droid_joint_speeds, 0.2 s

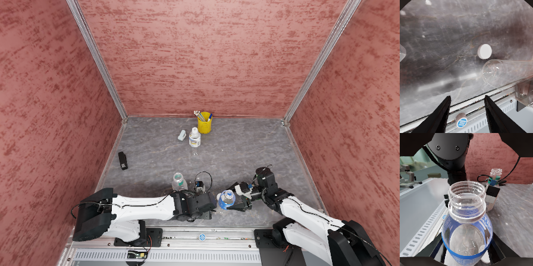R joints 24 59 16 6 -72 -36, 122 -75 141, -16 96 -21, 99 17 0, 58. L joints -74 78 43 -31 -8 -70, 99 20 67, 24 -36 -90, -12 -93 34, 55. Camera -118 51 875, 64 -1 -77, 1 -100 2

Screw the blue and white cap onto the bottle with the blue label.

[0.21, 0.54, 0.18, 0.39, 0.53, -0.08, 0.78, -0.36, 0.36, 0.47, -0.76, 0.17, -0.54, 0.40]
